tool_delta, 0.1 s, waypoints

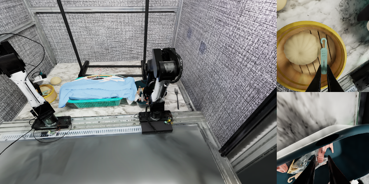R 66 634 658, -13 99 -10, -31 -13 -94, 30. L -662 598 655, 24 96 14, 86 -14 -49, 12. Camera 669, 0 66 75, 100 0 0

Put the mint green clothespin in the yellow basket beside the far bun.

R498497500501499501501 L499504505499500500488
